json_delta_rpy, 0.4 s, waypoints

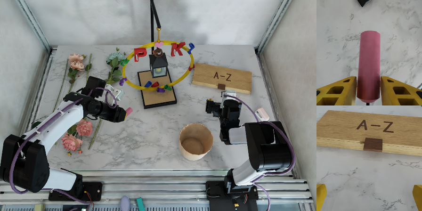R 376 -311 58, 88 -11 -45, -11 -99 3, 93. L 275 136 118, 20 -52 -83, -43 -81 40, 23. Camera -158 -9 950, 50 -1 -87, -1 -100 1

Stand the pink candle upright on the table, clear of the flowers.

{"right": {"position": {"x": 0.0, "y": 0.0, "z": 0.1}}, "left": {"position": {"x": -45.3, "y": -37.3, "z": 12.2}, "rotation": {"roll": 5.1, "pitch": 29.1, "yaw": 22.8}, "grip": 0.00}}
